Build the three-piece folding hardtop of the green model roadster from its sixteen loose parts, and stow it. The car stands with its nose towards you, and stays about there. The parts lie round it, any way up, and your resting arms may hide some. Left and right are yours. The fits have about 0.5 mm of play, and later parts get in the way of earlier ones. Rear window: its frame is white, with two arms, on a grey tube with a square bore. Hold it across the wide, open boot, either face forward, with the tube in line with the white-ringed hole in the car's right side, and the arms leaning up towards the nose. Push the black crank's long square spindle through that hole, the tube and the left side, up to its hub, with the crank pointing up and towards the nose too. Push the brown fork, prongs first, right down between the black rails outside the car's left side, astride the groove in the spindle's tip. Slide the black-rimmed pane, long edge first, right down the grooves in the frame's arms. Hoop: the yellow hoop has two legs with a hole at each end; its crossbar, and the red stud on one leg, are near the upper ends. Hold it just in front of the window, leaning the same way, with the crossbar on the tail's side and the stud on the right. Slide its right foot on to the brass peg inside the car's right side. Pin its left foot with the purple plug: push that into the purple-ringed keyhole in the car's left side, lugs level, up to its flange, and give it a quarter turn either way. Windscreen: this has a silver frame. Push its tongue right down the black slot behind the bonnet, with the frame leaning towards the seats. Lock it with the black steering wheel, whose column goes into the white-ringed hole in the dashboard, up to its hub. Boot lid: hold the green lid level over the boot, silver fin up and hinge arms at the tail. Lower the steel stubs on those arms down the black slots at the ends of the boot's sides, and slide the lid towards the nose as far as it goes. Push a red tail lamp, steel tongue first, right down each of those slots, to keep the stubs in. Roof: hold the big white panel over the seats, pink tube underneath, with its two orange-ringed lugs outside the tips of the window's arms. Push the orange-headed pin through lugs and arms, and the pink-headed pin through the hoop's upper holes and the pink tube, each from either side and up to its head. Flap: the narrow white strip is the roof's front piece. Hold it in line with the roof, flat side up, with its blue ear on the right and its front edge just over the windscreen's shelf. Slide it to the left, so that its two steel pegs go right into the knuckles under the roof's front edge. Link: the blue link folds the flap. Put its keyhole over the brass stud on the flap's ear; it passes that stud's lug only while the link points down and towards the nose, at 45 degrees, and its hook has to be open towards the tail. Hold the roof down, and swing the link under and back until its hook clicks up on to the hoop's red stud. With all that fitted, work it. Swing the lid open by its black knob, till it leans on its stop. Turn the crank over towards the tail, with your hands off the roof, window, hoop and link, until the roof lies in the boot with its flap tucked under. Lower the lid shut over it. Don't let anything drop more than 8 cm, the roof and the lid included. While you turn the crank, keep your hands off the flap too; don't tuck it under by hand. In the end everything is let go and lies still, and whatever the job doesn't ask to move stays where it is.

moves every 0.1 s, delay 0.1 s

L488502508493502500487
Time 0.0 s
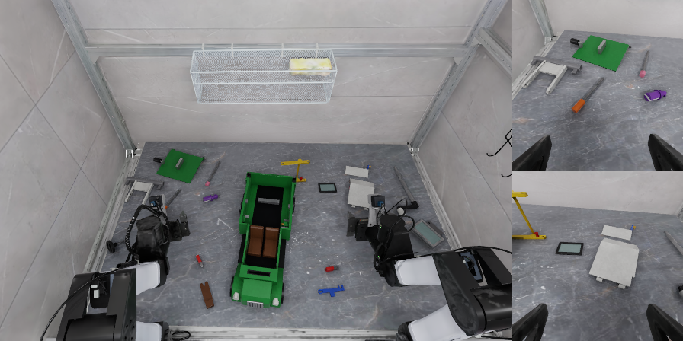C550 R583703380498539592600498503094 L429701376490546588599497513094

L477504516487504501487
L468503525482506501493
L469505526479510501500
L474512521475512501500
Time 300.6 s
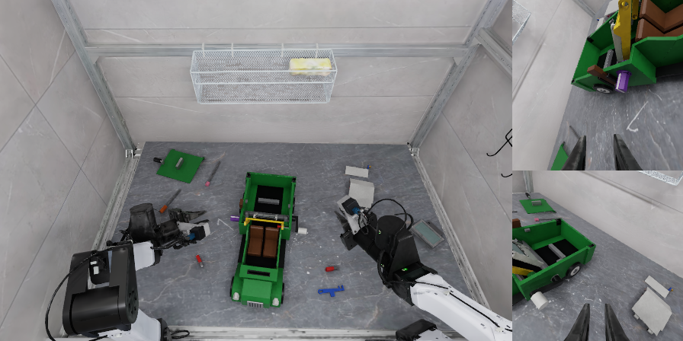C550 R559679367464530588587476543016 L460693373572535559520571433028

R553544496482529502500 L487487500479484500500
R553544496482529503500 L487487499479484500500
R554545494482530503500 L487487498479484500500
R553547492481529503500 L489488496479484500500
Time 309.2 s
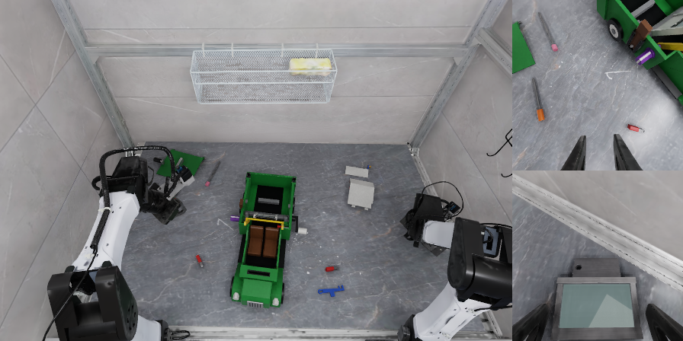C550 R637718370559572535551500414093 L444680371536585538573499432028

R500509501
R500509501
R501508503
R502506503
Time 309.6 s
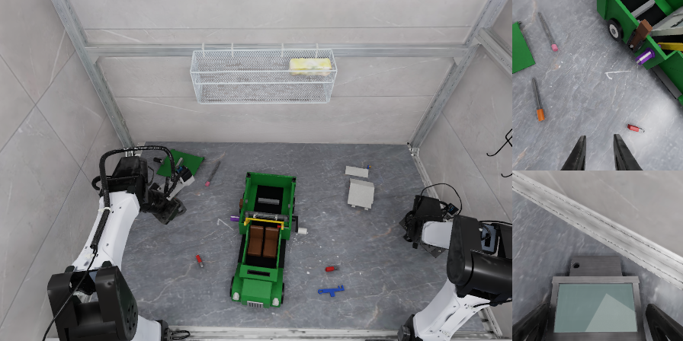C550 R638721370559573535551500414093 L444680371536585538573499432028

R501504503
R500501502
hold
hold
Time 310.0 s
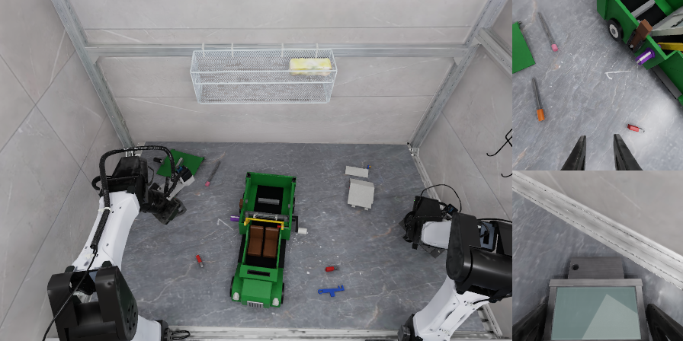C550 R638722370559573535551500414093 L444680371536585538573499432028

hold
hold
hold
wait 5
R500500500500499500460
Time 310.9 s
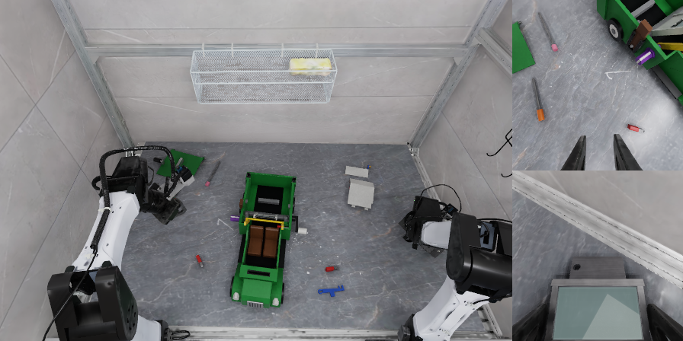C550 R638722370559573535551501414093 L444680371536585538573499432028

R500500500500499500460
R500500500500500500460
R500500500500500500460
R500500500501500500460
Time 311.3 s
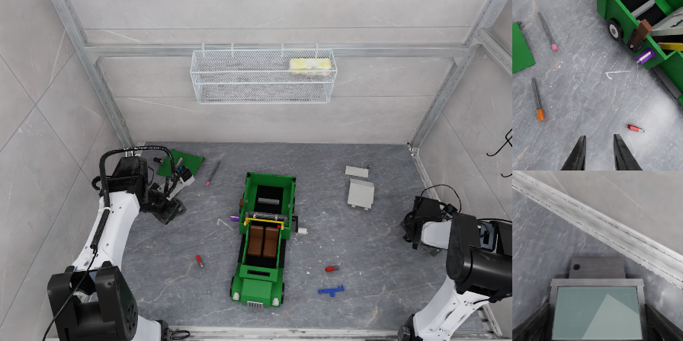C550 R638722371558573536552500414086 L444680371536585538573499432028

hold
hold
hold
hold
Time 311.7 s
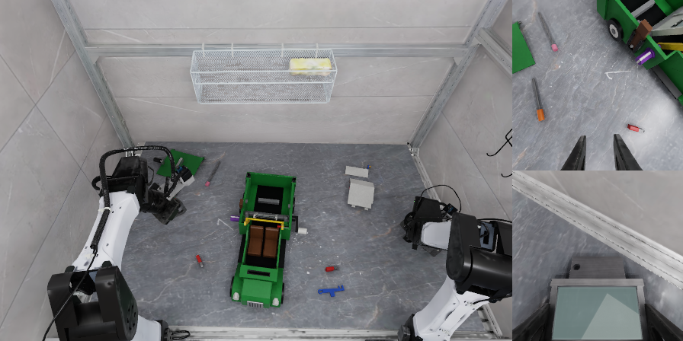C550 R638722371559572536552501415086 L444680371536585538573499432028

R500490499 L509505488502506496540
R500479499 L518510477504511493540
R500478499 L518511477504511493540
R501469502 L522512476505514491522
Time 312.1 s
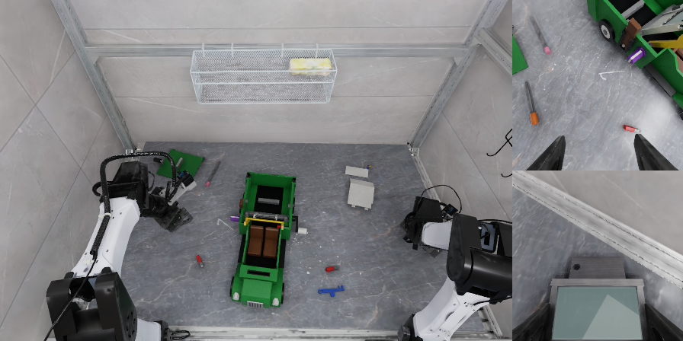C550 R637721369558574535552500415086 L448683365542583537569498427076

R502463505 L526511477507516490513
R503464507 L524512478505514491500
R493463505499495497490 L526511475506516490500
R483465501495488496490 L528511474507518488500
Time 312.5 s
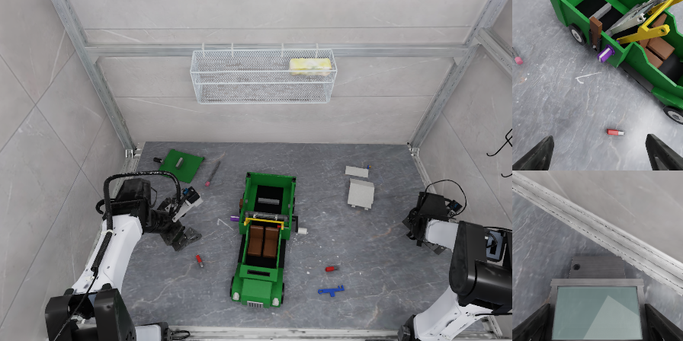C550 R637714369557574535553500415086 L454686359553577535558497419089

R482471499494488496490 L524511477506515490500
R477471500494484495490 L526511474506516489500
R475475499492482494490 L528510473507517488500
R478479499493484495490 L524509476506515490500
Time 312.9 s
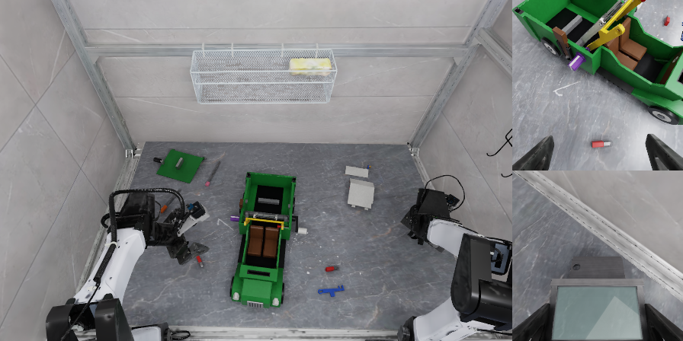C550 R632708368555575537563492423086 L462690351565570530545497411089

R476479497492483494490 L523509476505514490500
R473480494490481493490 L522507478506514490500
R469478493489478492490 L521508478505513490500
R467477491489477492490 L518507480503511491500
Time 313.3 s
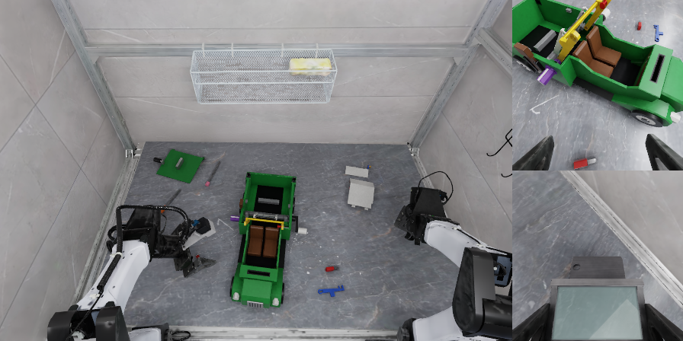C550 R623704367551576541576483437086 L468693344574563524532499405089

R469479490488477491490 L512504487502507494500
R469481489488477491490 L507501492501504496500
R469482489488476490490 L504500494500502497500
R469480489489476490490 L503502495499502497500
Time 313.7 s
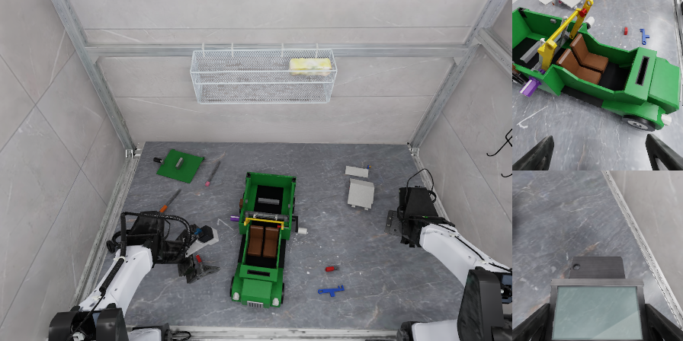C550 R613700364545578544587472460086 L470693343577559523527502404089

R470479490489477490490 L503503494498501497500
R471478490490477489490 L503504494497501498500
R472477492491477489490 L502504494497501498500
R472475492492477488490 L502504494497501498500
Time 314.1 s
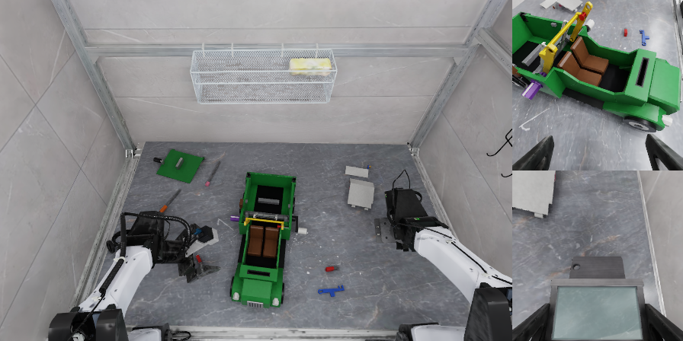C550 R603698360540580545592462487086 L471693343578559523526503404089

R472474493492477488490 L502504494496501498500
R472475493493477488490 L502504494496501498500
R473476492493478488490 L502504494496500498500
R474477491493478488490 L502504494496500498500
